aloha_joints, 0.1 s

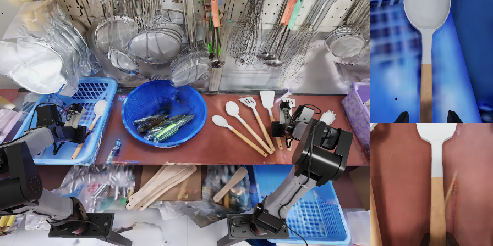R joints -27 107 56 -3 -16 -23, 409 -464 15, 63 0 -78, 0 -100 0, 17. L joints 19 87 44 -15 20 26, 349 375 56, 58 -15 -80, -24 -97 1, 40. Camera -119 -38 825, 56 -1 -83, 1 -100 2
[0.328, 1.511, 0.776, -0.254, 0.348, 0.461, 0.44, -0.479, 1.875, 0.974, -0.045, -0.284, -0.398, 0.18]

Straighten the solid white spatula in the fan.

[0.309, 1.567, 0.799, -0.219, 0.329, 0.448, 0.43, -0.479, 1.875, 0.975, -0.047, -0.285, -0.398, 0.00]
